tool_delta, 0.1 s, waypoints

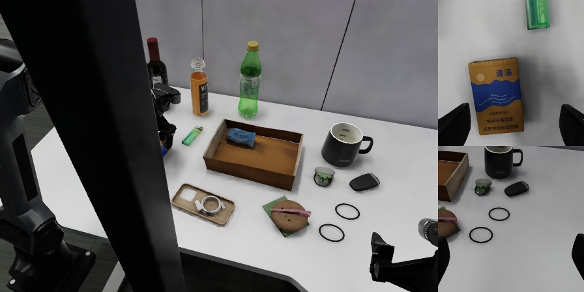R 288 434 229, 17 51 84, 98 -4 -18, 99. L -164 583 620, 8 99 12, 80 0 -60, 73. Camera 653, 0 70 71, 100 0 0

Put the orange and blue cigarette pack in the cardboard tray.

R500500500 L494490500501503491501
